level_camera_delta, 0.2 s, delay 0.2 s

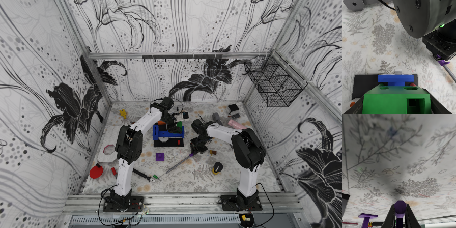R 139 864 400, -30 93 -20, 57 1 -82, 16. L 50 757 523, 62 79 1, 1 0 -100, 66. Camera 895, 0 77 64, 100 1 0

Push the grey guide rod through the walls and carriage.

R547470550498510497484 L500500500500500500459
